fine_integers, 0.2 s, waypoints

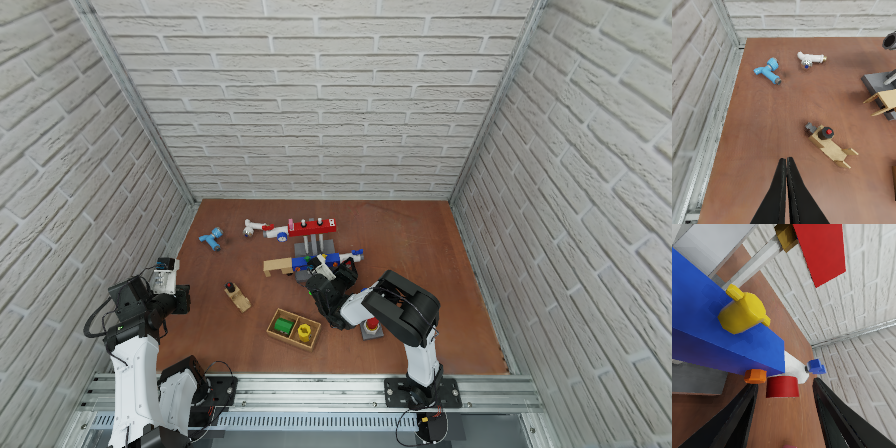R 353 -100 86, 93 -29 -23, 4 -53 85, 55. L 230 364 157, 77 0 -64, 0 -100 0, 0. Camera -140 -73 889, 64 1 -77, 1 -100 0
35292,-9967,8562,18553,7323,12300,5542,22956,36395,15666,-28433,36,-13334,0

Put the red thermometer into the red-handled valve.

35220,-10304,7792,18539,7682,12145,5492,22929,36383,15642,-28431,40,-13326,0
